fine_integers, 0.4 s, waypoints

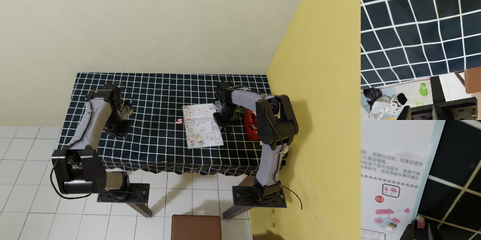R 326 -152 16, -3 5 -100, 33 -94 -6, 17. L 201 293 137, -1 0 -100, -25 -97 0, 25. Camera -174 30 879, 52 2 -85, 3 -100 -1
32634,-15163,1594,-30423,-5248,338,1721,20082,29296,13703,-31131,4025,153,2540

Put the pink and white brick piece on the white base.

32689,-15165,1419,-30418,-5258,307,1832,20084,29271,13703,-31148,4028,148,2620
